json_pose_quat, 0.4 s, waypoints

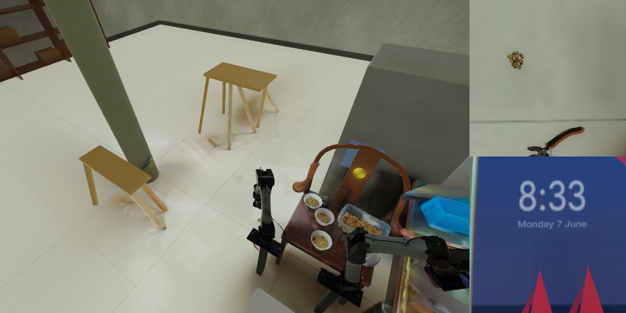R 112 -491 323, 33 -49 -81, -85 -53 -2, 77. L 303 381 -146, 30 -7 -95, 1 -100 8, 56. Camera -623 10 1265, 61 41 -67, 55 -83 0
{"right": {"position": [0.112, -0.491, 0.323], "rotation": [0.140, 0.830, -0.462, 0.278], "gripper": 0.077}, "left": {"position": [0.303, 0.381, -0.146], "rotation": [0.038, 0.988, 0.009, 0.151], "gripper": 0.056}}

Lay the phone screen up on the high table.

{"right": {"position": [0.111, -0.489, 0.316], "rotation": [0.130, 0.830, -0.469, 0.271], "gripper": 0.060}, "left": {"position": [0.308, 0.392, -0.282], "rotation": [0.015, 0.987, 0.126, 0.097], "gripper": 0.055}}
